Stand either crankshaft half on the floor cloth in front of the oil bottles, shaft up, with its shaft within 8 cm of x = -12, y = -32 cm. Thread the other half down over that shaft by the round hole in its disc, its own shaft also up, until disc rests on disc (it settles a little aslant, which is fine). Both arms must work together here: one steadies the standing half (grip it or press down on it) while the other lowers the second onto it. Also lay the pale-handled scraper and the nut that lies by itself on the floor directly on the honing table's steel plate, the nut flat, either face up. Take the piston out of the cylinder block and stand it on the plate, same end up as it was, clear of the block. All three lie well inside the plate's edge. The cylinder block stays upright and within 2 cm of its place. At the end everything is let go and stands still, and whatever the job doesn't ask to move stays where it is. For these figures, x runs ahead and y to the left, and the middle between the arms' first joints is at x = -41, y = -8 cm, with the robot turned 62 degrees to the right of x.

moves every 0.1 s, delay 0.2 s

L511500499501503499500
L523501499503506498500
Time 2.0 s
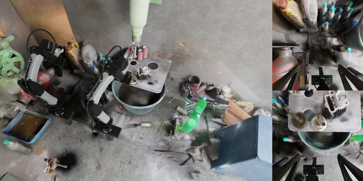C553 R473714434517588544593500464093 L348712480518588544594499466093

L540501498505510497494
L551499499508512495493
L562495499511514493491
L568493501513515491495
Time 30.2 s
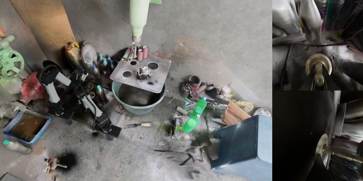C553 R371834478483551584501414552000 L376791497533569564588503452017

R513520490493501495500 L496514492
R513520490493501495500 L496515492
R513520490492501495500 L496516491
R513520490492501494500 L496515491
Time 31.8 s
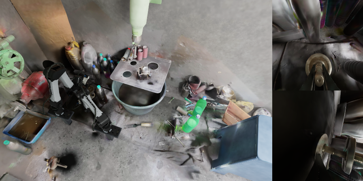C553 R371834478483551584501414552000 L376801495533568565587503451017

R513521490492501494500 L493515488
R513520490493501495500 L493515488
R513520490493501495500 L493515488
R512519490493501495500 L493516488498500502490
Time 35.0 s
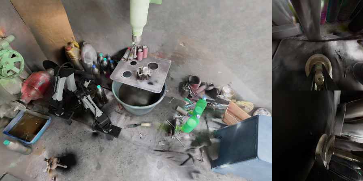C553 R371834478482551584501414552000 L376814496534566567587504452017

R512519490493501495500 L484537468484500508514
R512519490493501495500 L483537466483500509500
R512519490493501495500 L482540462481500510509
R512519490493501495500 L479548454477500511500
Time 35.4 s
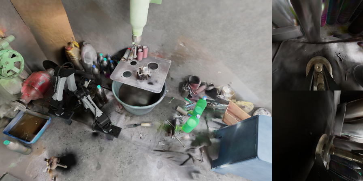C553 R371834478482551584501414552000 L377811499536560571588504452029

R512519490493501495500 L478538454477500512500
R512519490493501495500 L479526455477500511500
R512519490493501495500 L479514456477500511500
R512519490493501495500 L479510456477500511500
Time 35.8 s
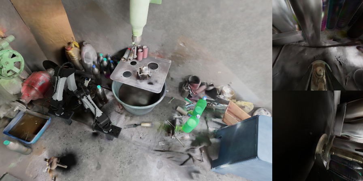C553 R371834478482551584501414552000 L378808501536558573588505452030

R512519490493501495500 L478514453474500513500
R512519490493501495500 L476522449471500514500
R512519490493501495500 L475519447470500515505
R512519490493501495500 L475515448469500515505
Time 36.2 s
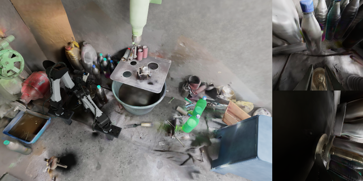C553 R371834478482551584501414552000 L380788504539550578588505453030

R512519490493501495500 L476512449469500515505
R512519490493501495500 L478511453469500515500
R512519490493501495500 L479519456469500515500
R512519490493501495500 L480527458468500516500
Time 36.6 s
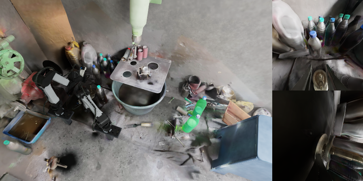C553 R371834478482551584501414552000 L379763504540545580588505453036

R512519490493501495500 L481541459468500516500
R512519490493501495500 L482548461468500515500
R512519490493501495500 L482559461469500515500
R512519490493501495500 L483565463470500514500
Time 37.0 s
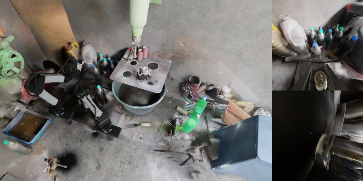C553 R371834478482551584501414552000 L379752503540546579588505453036

R512519490493501495500 L483566464472500514500
R512519490493501495500 L484564466473500513500
R512519490493501495500 L485562467474500513500
R512519490493501495500 L485561467475500512500
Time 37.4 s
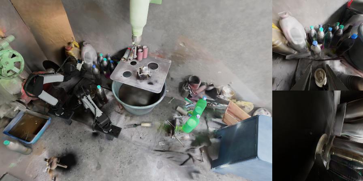C553 R371834478482551584501414552000 L379753502539550577588505453036

R512519490493501495500 L485560468475500512500
R512519490493500495500 L485559468476500512500
R512519490493500495500 L485559468476500512500
R512519490493501495500 L485559468476500512500
R512519490493501495500 L485559468476500512500
R512519490493501495500 L485560468476500512500
R512519490493501495500 L485558469476500512500
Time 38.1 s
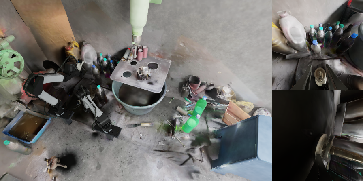C553 R371834478482551584501414552000 L378753502539551577588505453036

R512519490493501495500 L486555470477500511500
R512519490493501495500 L487552472479500511500
R512519490493501495500 L487550473479500510500
R512519490493501495500 L487549473480500510500
